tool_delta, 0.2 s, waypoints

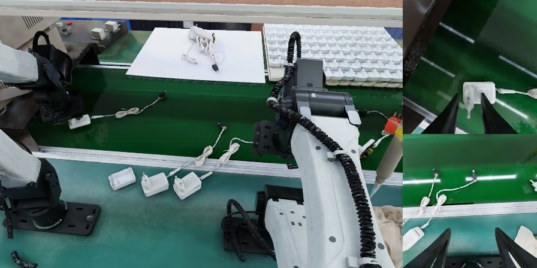R 161 436 368, 7 87 49, 99 0 -15, 74. L -392 517 559, -18 90 39, 92 2 39, 36. Camera 554, -1 73 69, 100 2 0

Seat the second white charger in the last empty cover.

R500500500500500500501 L503500500500501499496
